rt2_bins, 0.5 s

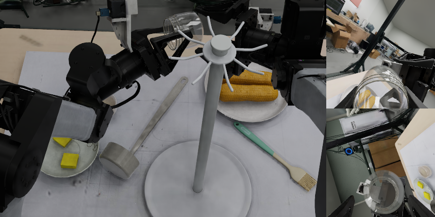R 479 -67 220, 46 86 -21, -33 -5 -94, 82. L 479 -23 211, 58 -80 17, -72 -40 56, 65. Camera -74 -21 818, 54 3 -84, 5 -100 0

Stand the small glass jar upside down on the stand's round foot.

0 131 137 125 128 130 129 38 128 128 127 129 129 128 85
